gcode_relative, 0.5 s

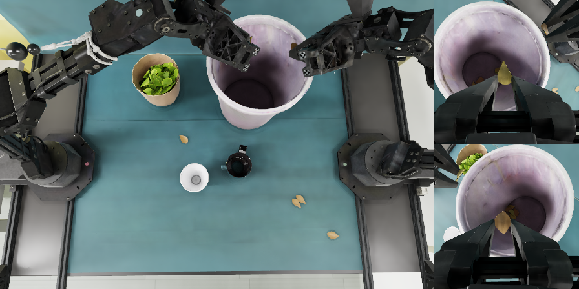R 178 -156 367, 33 58 -74, 63 -72 -29, 17. L 185 -50 369, 22 -63 -75, -75 -60 28, 15. Camera -117 5 848, 22 -1 -98, 0 -100 1

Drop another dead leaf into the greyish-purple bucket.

T1 G91 G1 X-20.2 Y-12.5 Z-11.9 A-1.3 B2.5 C0.0 S39.6
T2 G91 G1 X-8.9 Y14.7 Z-9.7 A2.9 B-2.2 C-3.6 S40.1
